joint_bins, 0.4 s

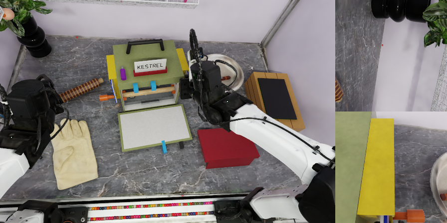R joints 31 88 61 -8 18 12, 410 -117 185, 82 13 -56, 16 -99 0, 14. L joints -9 64 37 2 -24 -102, 365 317 203, 88 28 -38, 36 14 92, 41. Camera 12 22 734, 44 -10 -89, -5 -99 9

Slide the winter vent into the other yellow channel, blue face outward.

135 93 103 112 136 135 205 128 128 128 128 128 128 113
